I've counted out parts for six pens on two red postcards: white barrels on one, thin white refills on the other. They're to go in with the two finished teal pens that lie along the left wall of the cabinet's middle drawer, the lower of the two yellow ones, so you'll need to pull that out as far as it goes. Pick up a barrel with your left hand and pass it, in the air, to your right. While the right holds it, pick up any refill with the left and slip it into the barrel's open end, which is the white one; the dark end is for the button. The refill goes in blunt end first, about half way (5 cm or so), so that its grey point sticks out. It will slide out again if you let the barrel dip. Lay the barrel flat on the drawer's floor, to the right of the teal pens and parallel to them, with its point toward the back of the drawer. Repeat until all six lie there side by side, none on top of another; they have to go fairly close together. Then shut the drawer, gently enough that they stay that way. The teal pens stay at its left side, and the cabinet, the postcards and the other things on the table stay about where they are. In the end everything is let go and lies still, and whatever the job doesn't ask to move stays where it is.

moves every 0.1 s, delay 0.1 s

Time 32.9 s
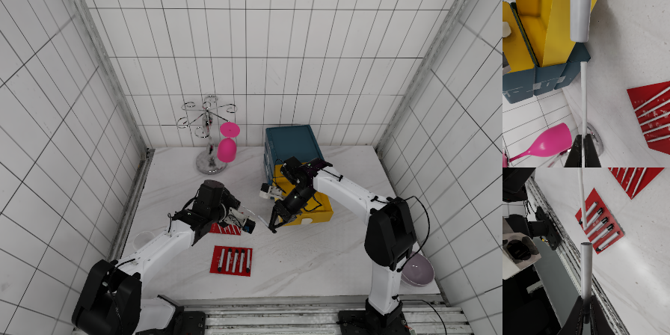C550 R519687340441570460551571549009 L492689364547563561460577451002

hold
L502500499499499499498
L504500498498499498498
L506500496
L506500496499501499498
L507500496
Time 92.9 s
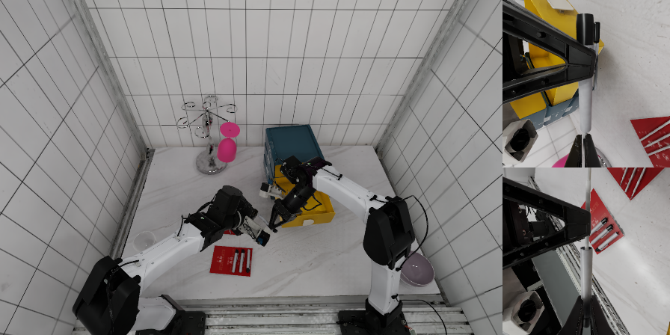C550 R519687341441570460551571549009 L507688355557564552453577457002

L500501501501500501510
L499501501
L499502501
L499502501
L493496494499499500500
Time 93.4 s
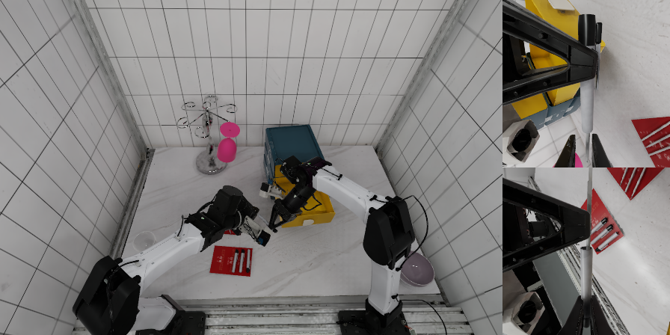C550 R519687341441570460551571549009 L507688355557563553453577457014

L486489488498499500500
L481492480488490496500
L478499474477482493500
R503496502502502498492 L480512474468474491500
R506491504504504496492 L481523476462468491500
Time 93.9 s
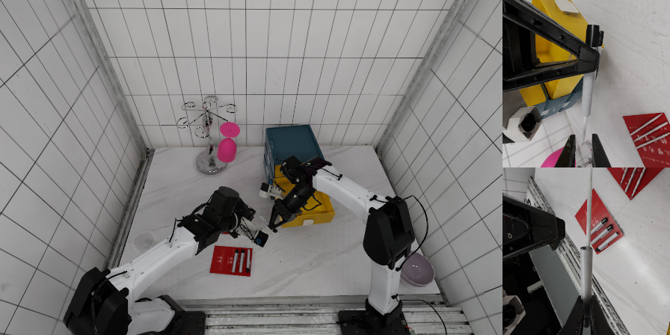C550 R519687341441570460551571549009 L505685351556564552458576451014

R512486509507508492492 L483527476461464491500
R518479513510512489492 L484528476461462492500
R523475517514515487492 L485529477462460493500
R526473520516517485492 L484529477462458494500
R529478522515518483492 L484529477464456495500
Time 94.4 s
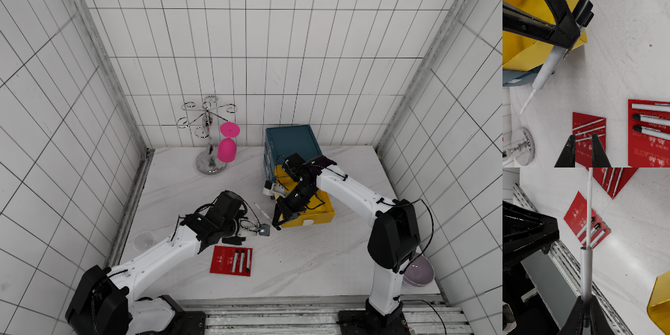C550 R522686343446578469562562548009 L500693344544580541496547412014

R530484525514519482492 L483528477466454496500
R533490525513520481492 L483527477468453498500
R534492525513520481492 L483526477469452499500
R535491525513520480492 L483525477471451500500
R536491525513520480492 L483525477472451502500
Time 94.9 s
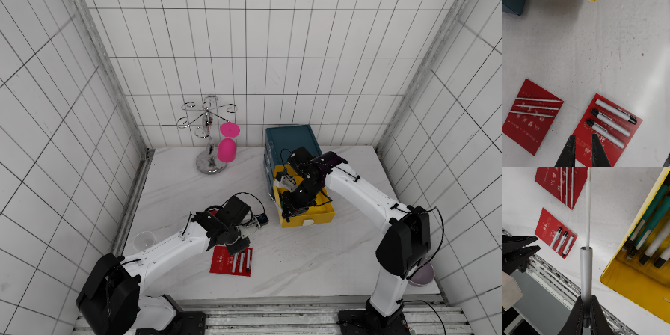C550 R531684350461591488581540542009 L497703337531591528546512412014

R536492525512521480492 L482525476474450504500
R537493525512521480492 L482524477476449505500
R536494525511520480492 L481524477478449507500
R535495525510520480492 L481524477480449508500
R531497522508517483492 L482526480483456509500
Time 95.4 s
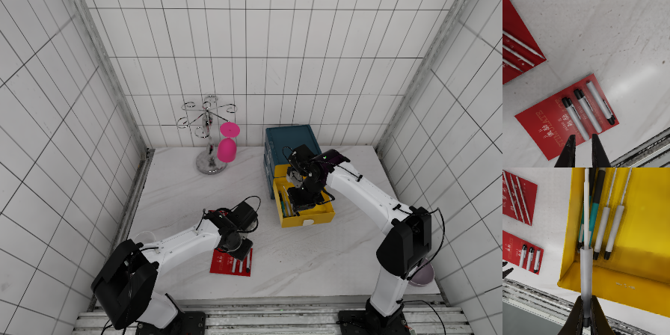C550 R539686356480598502594519529009 L494711331518597515583493445014

R527501519506515485492 L484527482487463509500
R521501513504511489492 L485528486491475508500
R515498510504508492492 L486530488494484506500
R511495509504506495492 L486523490496491505500
R509494508504505496492 L488515492497494504500
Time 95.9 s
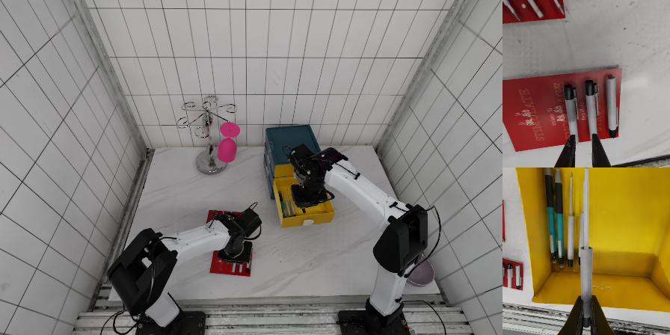C550 R546687360495600508598504517009 L492721327508599506598493483014

R507494508504504497492 L490507494498496504500
R507495507503504497492 L489506494498497504500
R506496506503503498492 L487506492497498505500
R505498504502502498492 L487506491497498505500
R503500502 L487505492497498505500
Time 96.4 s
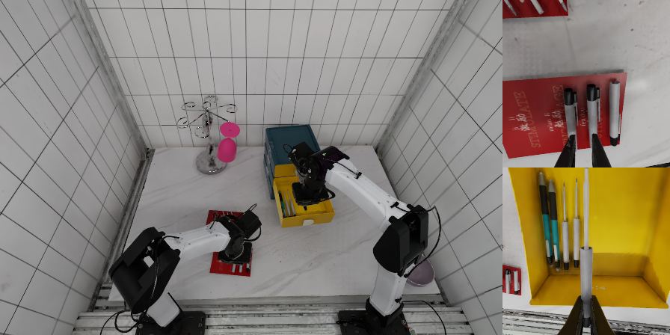C550 R547685362498599511599501514009 L492723327509599507599492485014

L490503494497499504500
L494502496498499503500
L496501497
L498501498
hold
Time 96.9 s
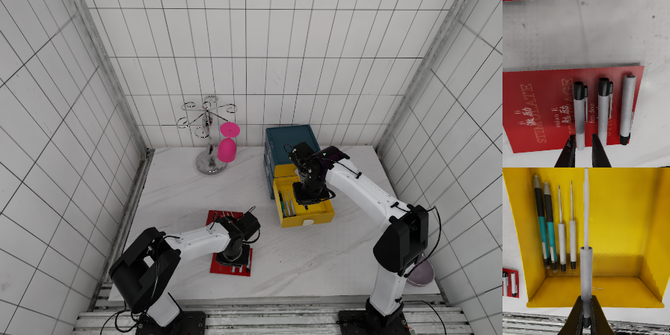C550 R548685362499599512599500514009 L490724325505600505599496487014

hold
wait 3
R499509502499501501492 L498506498498500502500
R499517504 L496512496496500504500
R498531508501502502492 L495515495495500505500
R497542510502502502492 L496513495495500504500
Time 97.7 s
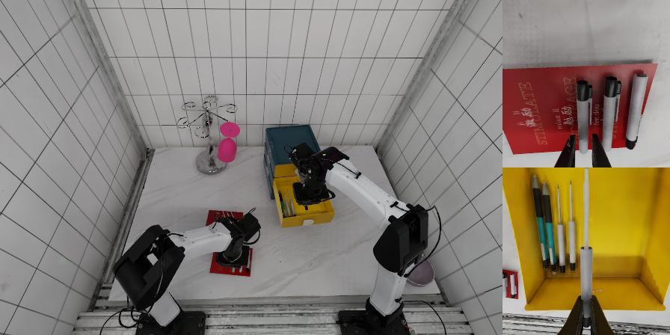C550 R548687363499599512599499513009 L489726324502600502599498487014

R496541512504502503492 L498507498498500502500
R494533515506501505492 L499503499
R494525514505501504492 L500503499
R495520510502501502492 L499503499
R495516506500500501492 L499503499
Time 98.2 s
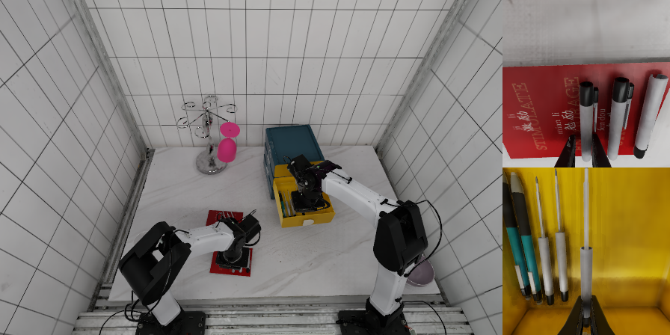C550 R549701365498599513599500512009 L488728324500600499599500487014

R497516502498500500492 L499503499
R499512500 L499503499499500501486
R499510499 L499503499499500501486
R499507498 L497503499499500502492
R500506498 L498503499499500502492
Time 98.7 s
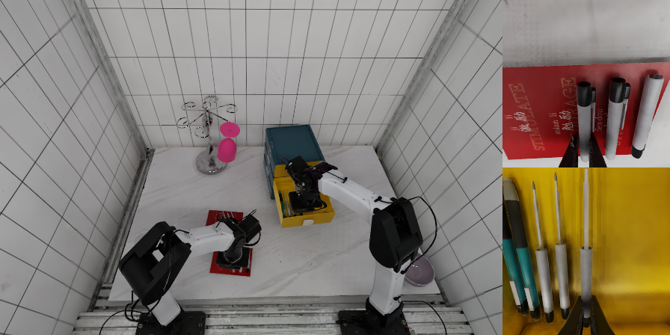C550 R548704366499599513599500511009 L489728324500600499599499487009

R500506497498500500514 L501494502502501499492
R500506497498500500506 L504485505505500495492
R500505497 L504476507506504495492
R500503498 L505467508507507494492
R499492500502500502500 L509464513510520493492
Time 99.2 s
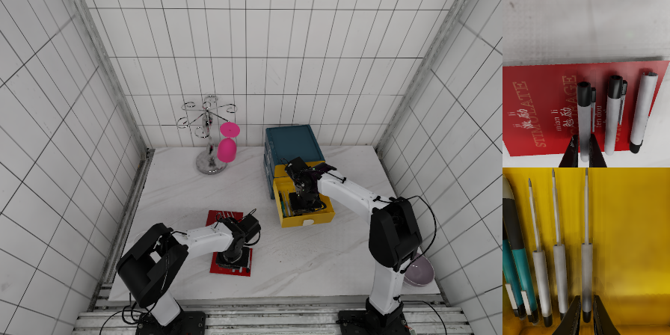C550 R548706366499599512599500511015 L489727324501600500599499487009

R499482501504500503500 L512464518513531491492
R499473499504500503500 L514464522517540491492
R500464497503500502500 L516464525519545491492
R500445494 L519464526522548491492
R500429492502500501500 L522463527525550491492
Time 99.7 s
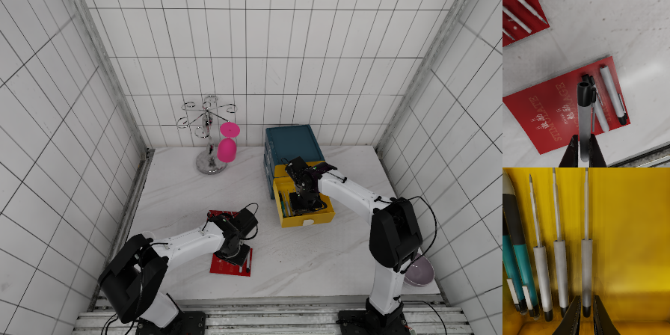C550 R548703365499599512599500512015 L490717327510599510587496451009

R498424485499498503515 L524461527527550492492
R497427477494495504515 L526461526529550493492
R491453468488489508509 L526461525530549495492
R484478463483482512500 L526461524531549496492
R477500462480477516500 L526461523533548497492
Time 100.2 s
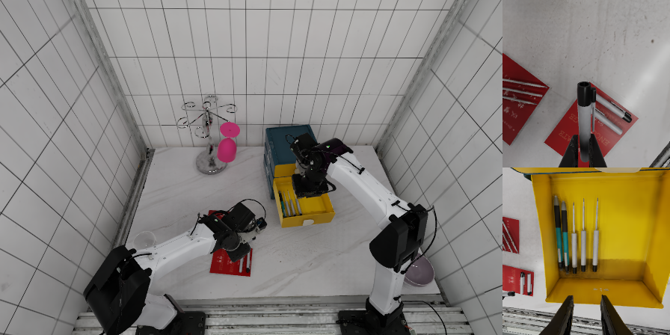C550 R545680366492599514599506513029 L495710334523594524552509415009

R471504466481475520500 L526460522534547498492
R467503470484475524500 L527460520536546499492
R467502471485475526500 L529458520537545500492
R467501472487475528500 L530457519539544501492
R465500473488476530500 L532455518540543502492
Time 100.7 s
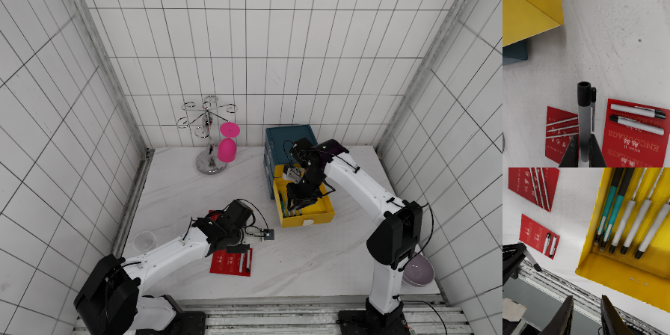C550 R537681354471595488589531534029 L500702340536586537501539408009

R465499475490477531500 L532455516541541503492
R465497477492479532500 L532454514541539503492
R470496482495483528500 L532462515535531502492
R475494485497486525500 L531470517529523500492
R479496488499490518500 L525474514521515497492
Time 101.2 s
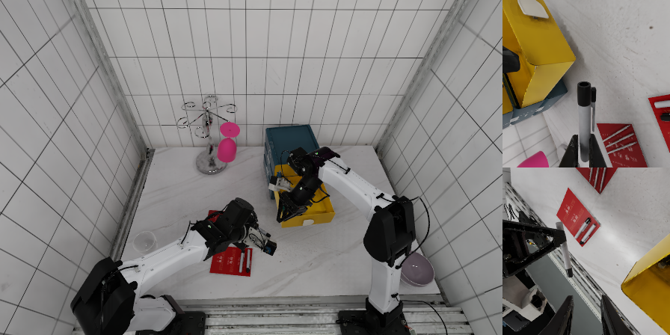C550 R527684346450579465565561545029 L507695345547574548459567438009

R481499489499493513500 L519480510514510496492
R482503489500496508500 L513480506510506495492
R483504490500497506500 L512480504508505494492
R483503489500497505500 L511482503507504494492
R484499490500498505500 L510483503506504494492
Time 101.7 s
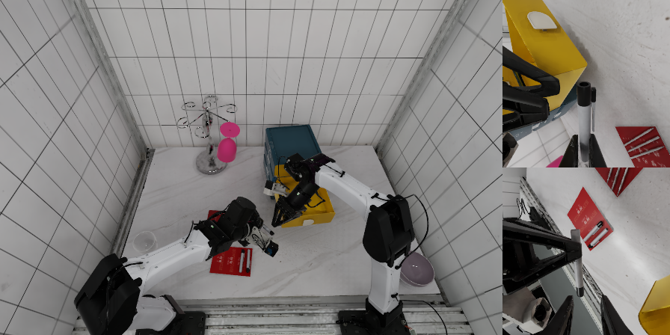C550 R523688343444573461555568548029 L511693348551569552451572451009

R488496492500499505500 L509484502505503495492
R491493494500499504500 L507487500503503496492
R493490494500499504500 L505490499502502497492
R493489494500499504500 L503492499501501497492
R494489494500498504500 L502493500
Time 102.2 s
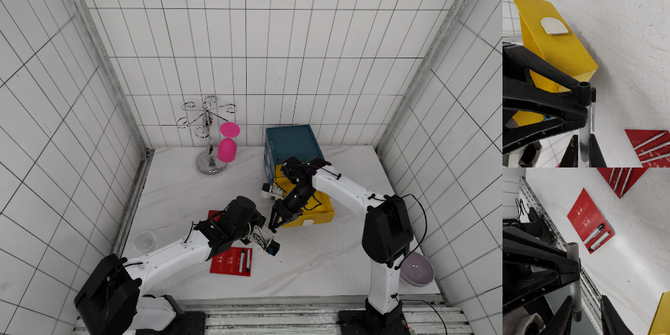C550 R520690343443572461554569548029 L513690349554565553452576456009

R494490494500498504500 L501495500
R495490495500498503500 L501496500
R496491496501499503500
R498492498
R500493499
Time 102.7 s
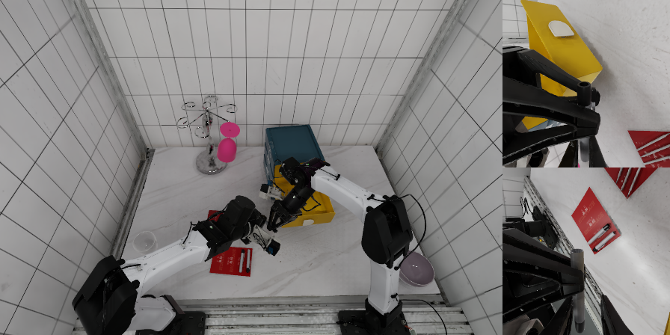C550 R519689341442571459552570548029 L514688348556563553453577457009

R500494500
R500496500
hold
hold
hold
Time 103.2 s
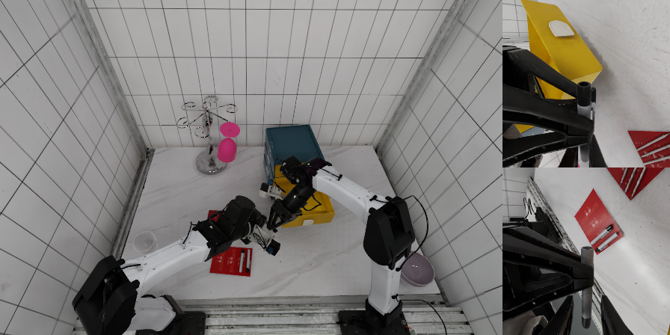C550 R519688341441570460551571549029 L514688349556563553454577457009

hold
hold
L499502500
L499502500
R501500500500500500470 L499502500
R500500500500500500470 L499502500
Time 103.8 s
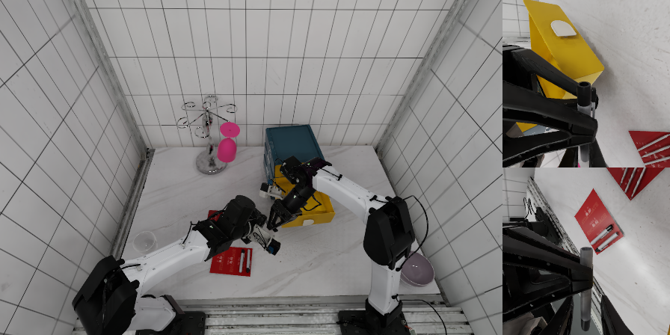C550 R519688341441570460551571549020 L514688349556563553454578457009

R501500500500500500489
R501500500500500500492
R501500500500500500492
R501500500500500500492
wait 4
L499501500500500501514
L500501500500500501512
L499501500500500501510
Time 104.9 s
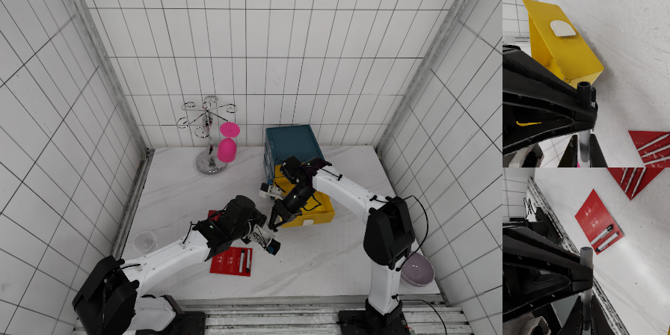C550 R519687341441570460551571549009 L514688349556563553454577457015

hold
R500502500
R500502500
R500502500 L494494495
R500502500 L488488490499500500500
R500502500 L477490490490492496500
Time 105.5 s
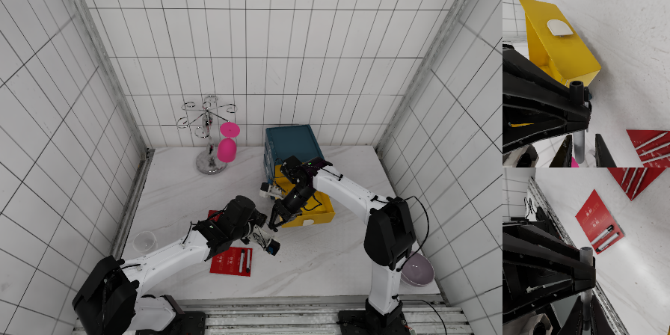C550 R519687341441570460551571550009 L513689348555564553453577456020

R500502500 L469494492481484492500
R500502500 L467506498472476489500
R500502501 L469515501467472487500
R500502501 L473520501465469486489
R500502500 L476523501464467486489
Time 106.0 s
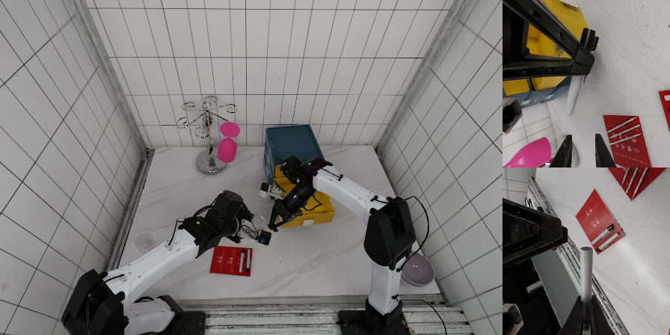C550 R519687341441570460550571549009 L502687348549571551474568431018

R499502500 L478524502464466487494
R500502500 L479524502465464487500
R500502501 L480522503467462488500
R500502501 L481522502468461489500
R500502500 L482522503469460490500
